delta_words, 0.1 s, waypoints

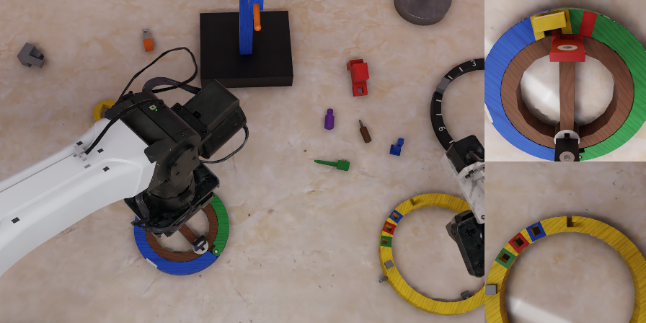R 282 714 209, -17 91 37, 91 0 42, 24. L -83 748 239, -1 100 0, 73 0 68, 27. Camera 845, 0 92 39, 100 0 0

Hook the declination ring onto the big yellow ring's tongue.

R left 2 up 2 tipaway 1 ccw 1 tipleft 1 close 1 L down 3 tipaway 0 close 1
